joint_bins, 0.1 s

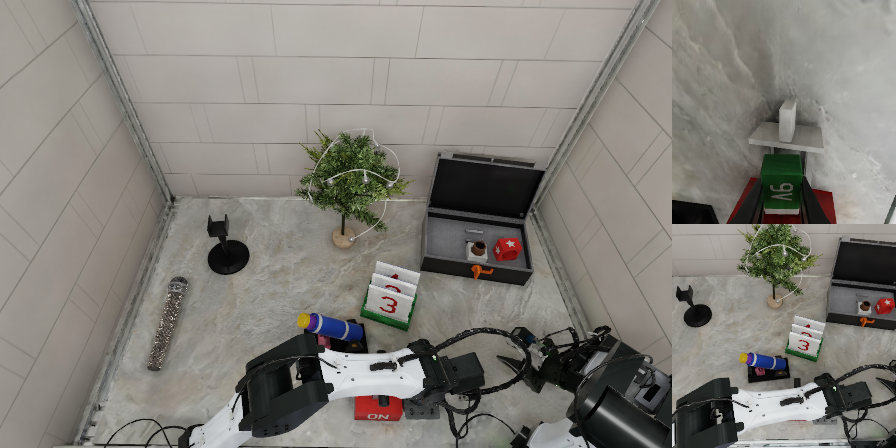R joints -44 84 27 -27 -55 -97, 233 -345 51, 61 53 -59, -75 63 -21, 42. L joints -75 126 96 -51 -9 15, 137 -127 42, 19 -12 -97, -98 1 -19, 26. Camera -129 54 922, 65 -1 -76, 0 -100 1

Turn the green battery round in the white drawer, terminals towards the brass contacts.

128 128 128 128 128 128 112 128 127 126 129 128 128 28
